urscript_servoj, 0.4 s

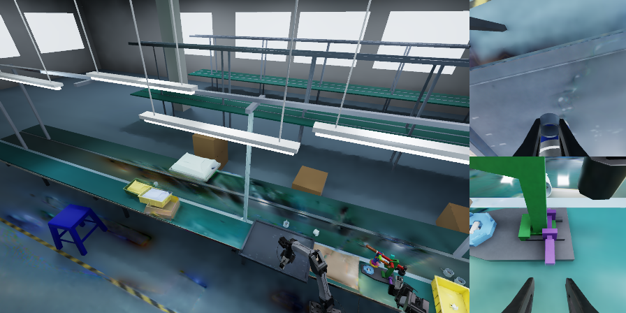R joints -23 77 14 28 -13 -11, 309 -277 54, 82 -8 -57, -9 -100 0, 37. L joints 50 118 93 -63 2 -110, 257 503 69, 3 0 -100, 35 94 1, 20. Camera -861 589 1754, 80 25 -54, 30 -95 0
servoj([-0.3940, 1.3454, 0.2373, 0.4853, -0.2319, -0.1878]) # right
rq_move(153) # right
servoj([0.8682, 2.0614, 1.6249, -1.1034, 0.0351, -1.9181]) # left
rq_move(201) # left

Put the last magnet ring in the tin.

rq_move(151) # right
servoj([0.7740, 2.0833, 1.8732, -1.2622, 0.0310, -1.7699]) # left
rq_move(255) # left
